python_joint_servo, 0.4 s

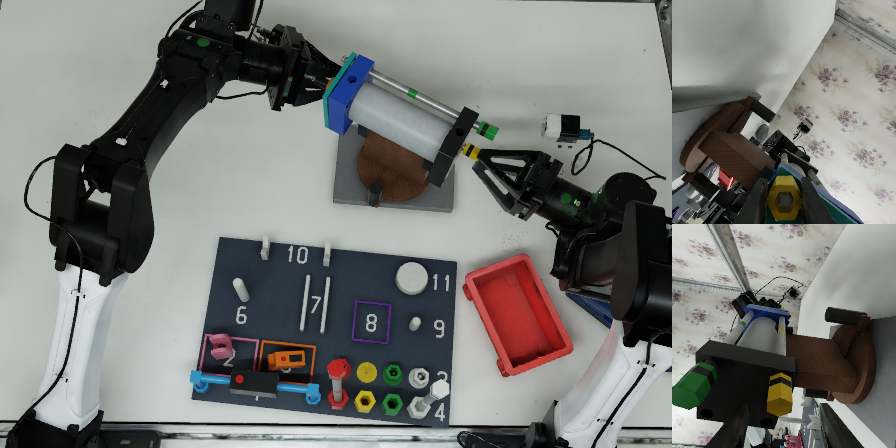R joints -13 119 36 81 -73 80, 386 -230 119, 50 87 0, 13 -7 -99, 48. L joints -19 148 127 -31 62 -75, 508 -28 125, 0 -93 -36, 52 -31 80, 21. Camera -23 -23 990, 34 0 -94, 1 -100 1
right.servo_j([-0.224, 2.081, 0.629, 1.416, -1.282, 1.402])
right.gripper.move(0.048)
left.servo_j([-0.326, 2.575, 2.222, -0.537, 1.079, -1.306])
left.gripper.move(0.021)

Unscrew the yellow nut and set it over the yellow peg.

right.servo_j([-0.191, 2.080, 0.657, 1.387, -1.239, 1.410])
left.gripper.move(0.000)
